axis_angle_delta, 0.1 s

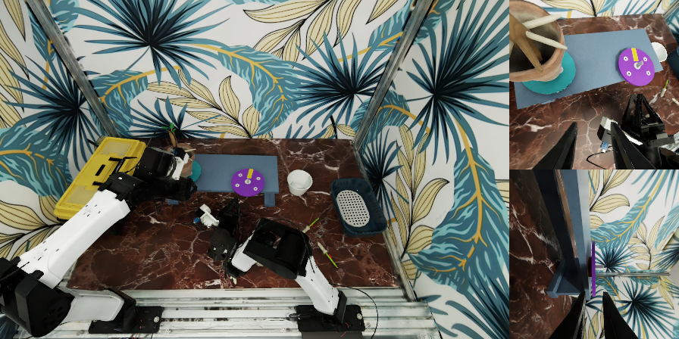R 331 -9 133, 96 -27 1, -1 -2 100, 24. L 332 136 228, 54 -34 -77, -31 -93 19, 41. Camera -115 -56 882, 62 -2 -78, -1 -100 2

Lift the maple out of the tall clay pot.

right position: -0.3 -0.3 0.0; rotation: 0.02 0.19 -0.98 1.3; gripper: 2.4
left position: -0.2 2.4 2.4; rotation: -0.33 -0.56 -0.76 15.1; gripper: 4.0
